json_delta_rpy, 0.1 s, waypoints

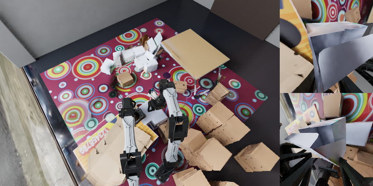R 304 -322 345, 17 40 -90, -32 -84 -44, 66. L 321 -234 326, -19 -51 -84, -25 -80 54, 49. Camera 85 36 1260, 35 -37 -86, -72 -69 0

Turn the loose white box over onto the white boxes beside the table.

{"right": {"position": {"x": -15.2, "y": -42.1, "z": -20.0}, "rotation": {"roll": 0.2, "pitch": 0.9, "yaw": 3.8}, "grip": 0.70}, "left": {"position": {"x": -8.6, "y": -63.5, "z": 0.0}, "rotation": {"roll": -4.2, "pitch": 0.4, "yaw": 1.2}, "grip": 0.52}}
